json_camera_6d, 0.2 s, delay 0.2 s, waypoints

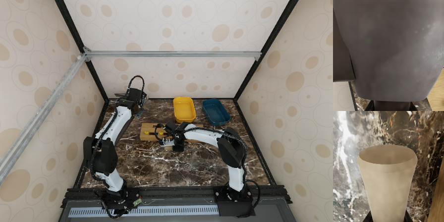R 63 241 888, -8 60 80, 4 -80 60, 31. L -196 -5 877, -13 5 99, 85 52 9, 33. Camera 886, 1 -64 -77
{"right": {"position": [0.063, 0.241, 0.888], "rotation": [-0.996, -0.081, -0.038, 0.042, -0.796, 0.603], "gripper": 0.031}, "left": {"position": [-0.196, -0.005, 0.877], "rotation": [0.512, -0.851, 0.114, 0.848, 0.522, 0.088], "gripper": 0.033}}

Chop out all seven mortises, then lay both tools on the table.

{"right": {"position": [0.077, 0.252, 0.878], "rotation": [-1.000, -0.012, 0.018, 0.021, -0.764, 0.644], "gripper": 0.000}, "left": {"position": [-0.243, 0.043, 0.938], "rotation": [0.335, -0.858, 0.388, 0.926, 0.377, 0.034], "gripper": 0.000}}
